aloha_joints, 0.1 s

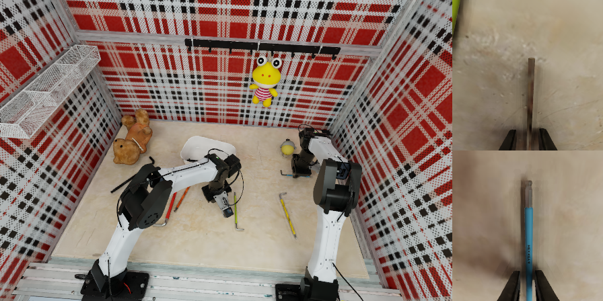R joints -5 136 113 -64 -1 86, 465 -341 14, 2 0 -100, -100 1 -2, 17. L joints -43 131 100 -60 0 106, 317 10 13, 0 0 -100, -52 85 0, 21. Camera -53 -29 802, 63 1 -78, 6 -100 3
[-0.747, 2.281, 1.753, -1.045, 0.000, 1.843, 0.23, -0.090, 2.380, 1.966, -1.121, -0.011, 1.499, 0.19]

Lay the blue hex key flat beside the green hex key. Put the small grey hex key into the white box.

[-0.746, 2.281, 1.732, -1.024, 0.000, 1.845, 0.10, -0.090, 2.397, 1.968, -1.120, -0.007, 1.500, 0.02]
